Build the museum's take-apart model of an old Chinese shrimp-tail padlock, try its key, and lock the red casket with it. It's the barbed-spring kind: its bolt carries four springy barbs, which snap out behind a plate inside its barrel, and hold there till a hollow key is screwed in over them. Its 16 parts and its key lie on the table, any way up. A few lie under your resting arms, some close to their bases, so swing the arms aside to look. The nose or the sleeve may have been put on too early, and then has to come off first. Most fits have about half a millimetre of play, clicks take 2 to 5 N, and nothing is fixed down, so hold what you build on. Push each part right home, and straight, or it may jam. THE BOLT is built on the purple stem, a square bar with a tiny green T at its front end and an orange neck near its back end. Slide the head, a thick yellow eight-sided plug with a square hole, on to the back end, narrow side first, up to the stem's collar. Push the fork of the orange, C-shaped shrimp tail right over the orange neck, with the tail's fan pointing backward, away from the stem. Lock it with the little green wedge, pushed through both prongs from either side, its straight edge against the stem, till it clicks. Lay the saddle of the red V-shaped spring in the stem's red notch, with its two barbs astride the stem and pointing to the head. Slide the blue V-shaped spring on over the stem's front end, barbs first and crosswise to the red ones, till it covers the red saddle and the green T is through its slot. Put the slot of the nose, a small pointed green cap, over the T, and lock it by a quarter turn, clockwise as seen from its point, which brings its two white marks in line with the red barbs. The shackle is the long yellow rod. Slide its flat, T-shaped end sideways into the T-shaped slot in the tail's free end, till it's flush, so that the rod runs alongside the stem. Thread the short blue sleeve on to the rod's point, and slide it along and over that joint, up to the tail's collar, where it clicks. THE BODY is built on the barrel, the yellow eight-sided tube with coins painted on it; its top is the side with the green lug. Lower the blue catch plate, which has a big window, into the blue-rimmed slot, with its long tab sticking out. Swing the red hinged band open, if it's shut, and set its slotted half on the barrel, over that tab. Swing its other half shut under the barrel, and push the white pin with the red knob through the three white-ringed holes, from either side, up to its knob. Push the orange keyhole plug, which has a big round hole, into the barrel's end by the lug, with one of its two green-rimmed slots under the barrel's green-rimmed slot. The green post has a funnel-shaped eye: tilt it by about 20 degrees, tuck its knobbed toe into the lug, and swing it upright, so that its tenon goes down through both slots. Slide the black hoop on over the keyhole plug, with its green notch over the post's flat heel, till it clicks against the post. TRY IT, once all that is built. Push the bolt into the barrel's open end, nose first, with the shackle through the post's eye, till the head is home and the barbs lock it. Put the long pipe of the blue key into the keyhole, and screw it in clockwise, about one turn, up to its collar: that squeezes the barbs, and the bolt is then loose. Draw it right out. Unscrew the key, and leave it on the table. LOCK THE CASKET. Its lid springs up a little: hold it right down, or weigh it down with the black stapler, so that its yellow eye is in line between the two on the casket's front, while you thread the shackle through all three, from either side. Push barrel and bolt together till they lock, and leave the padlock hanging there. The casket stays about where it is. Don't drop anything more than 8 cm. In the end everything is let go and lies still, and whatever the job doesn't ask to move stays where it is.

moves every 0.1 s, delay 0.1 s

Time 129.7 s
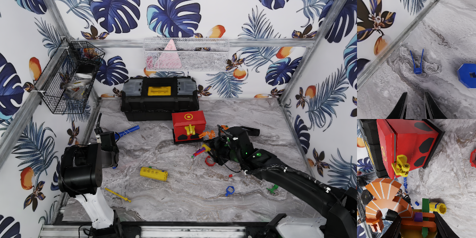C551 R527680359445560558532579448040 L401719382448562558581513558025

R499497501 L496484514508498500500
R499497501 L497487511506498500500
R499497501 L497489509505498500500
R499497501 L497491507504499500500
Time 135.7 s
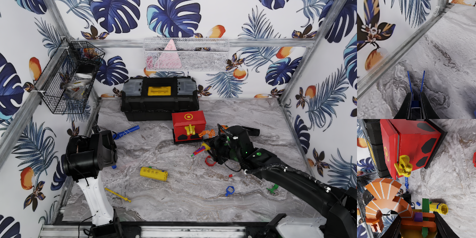C551 R526678361445560558531579448041 L395722391445554563579510561014

R504507501496504495490 L547451510497517509490
R505509496496503497490 L565455513498523512490
R504507496497502497490 L571462509497525513490
R502505497498502498490 L569467501496524515490
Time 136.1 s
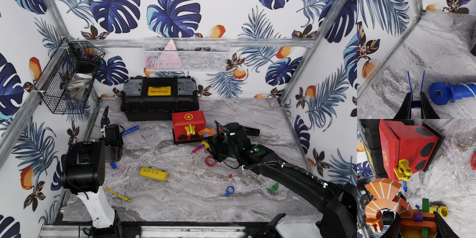C551 R527679362449563558533577445041 L411709394454554571588518543014

R502505497498502498490 L567470494496523516490
R501503498 L566471488497524516490
R501502499 L565471484498524516490
L563471478500524517490
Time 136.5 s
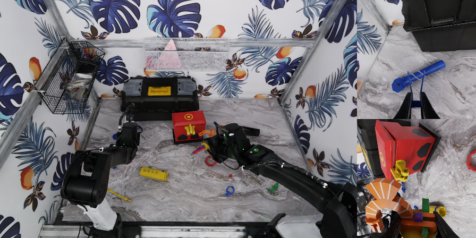C551 R527680361450565558533576444041 L436701393470552580594531515014

L563470475501524517490
L562472470502525517490
L560472468502525518490
L556473462503525518490
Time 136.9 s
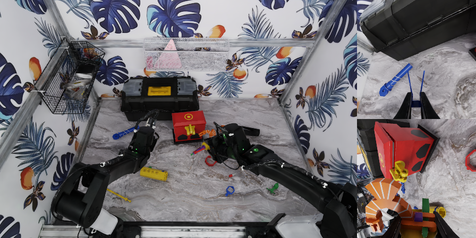C551 R527680361451565558533575443041 L460692385489550586589544486014

L553474459504525518490
L549476453505526518490
L546477450506527518490
L542478447508527517490
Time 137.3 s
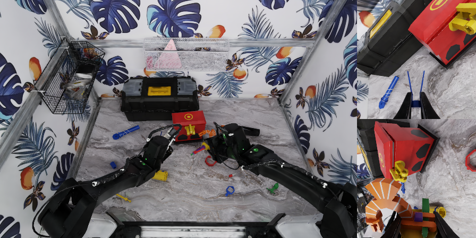C551 R527680361451565558533575443041 L480685371509547588572558461014

L539478445509527516490
L533480447510525515490
L527481450510523513490
L524485461509519509490
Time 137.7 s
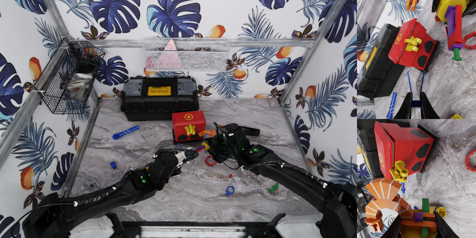C551 R527680361451565558533575443041 L496678352532543584547570446014

L524487470508516506490
L515492485506509503490
L507493495505503500490
L501492501504500498490
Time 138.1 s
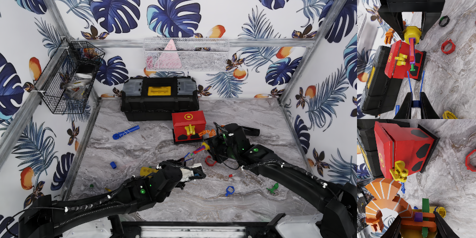C551 R527680361451565558533575443041 L503676341544542579531576443014

L500492502503499498490
L500493503503498497490
L500492503503498497490
L500492503503498497490
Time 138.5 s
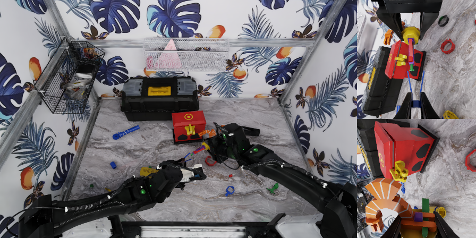C551 R527680361451565558533575443041 L503676341543542580530577443014

L501493502503499497490
L501494501502500497490
L501496501
L501498500
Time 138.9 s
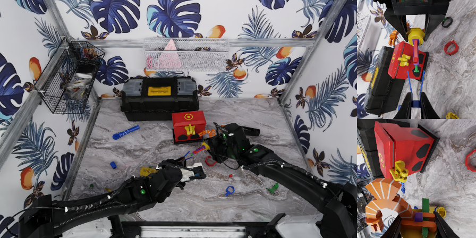C551 R527680361451565558533575443041 L503674342543540581532577445014

hold
hold
hold
hold
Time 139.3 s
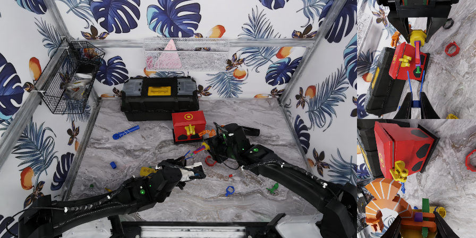C551 R527680361451565558533575443041 L503673342544539581533577446014

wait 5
L500503500499504495490
L500504501499508489490
L501503502499507490490
L504496502500505492490
L509491500501504494490
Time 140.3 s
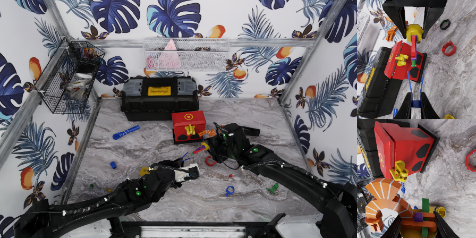C551 R527680361451565558533575443041 L501676342549538579534574443014

L506493500501502496490
L503495501
L502497501
L501497501
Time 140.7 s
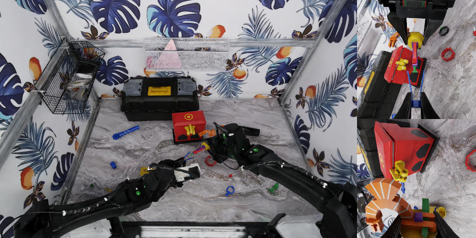C551 R527680361451565558533575443041 L503675342552536577536574442014

L501498501
hold
hold
L504500504
L508501506
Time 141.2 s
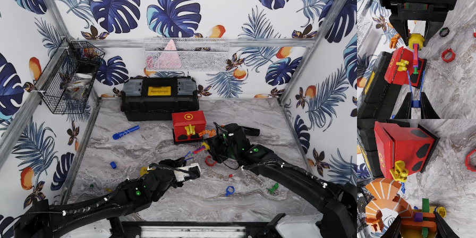C551 R527680361451565558533575443041 L503675342553535578536573442014

L511500509
L513497510
L513492510
L513491509
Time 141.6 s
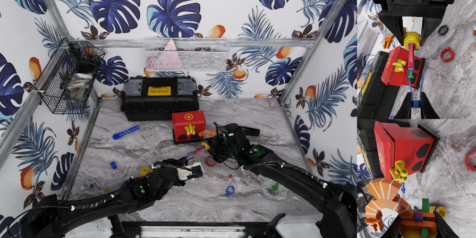C551 R527680361451565558533575443041 L505677344552537577535573442014

L510492506
L509493506
L509493506
L508494506
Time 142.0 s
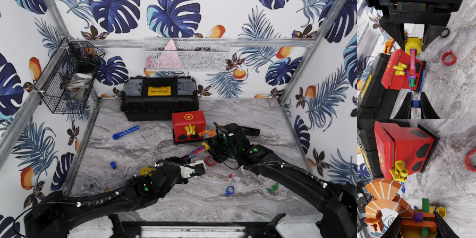C551 R527680361451565558533575443041 L508677345552536577536573442014

L509494506
L509495506
L509495506
L506495504
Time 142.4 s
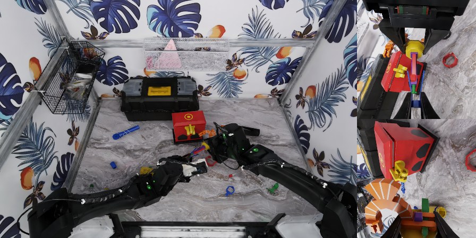C551 R527680361451565558533575443041 L509677347552536578536573442014

L505495502
L505494502
L505495502
L505494502
L505495501
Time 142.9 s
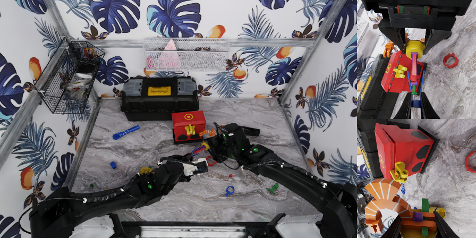C551 R527680361451565558533575443041 L510676347552536578536573442014

L503496501
hold
hold
hold
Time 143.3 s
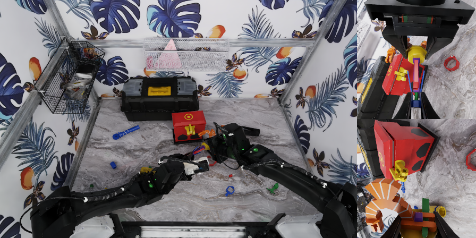C551 R527680361450565557533575443041 L511675348553535578536573443014

hold
L500501500
L501501500500499502490
L502500500
L502500500
L501501500500498503490
L500501500500498503490
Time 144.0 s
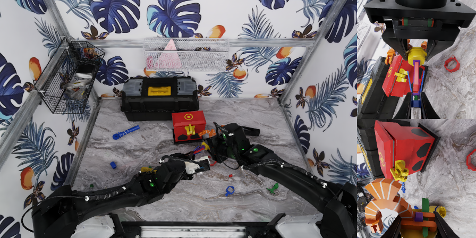C551 R527680361450565558533575443041 L512675348553535578536573443014

L500501500500498503490
hold
L498501499
L498501499
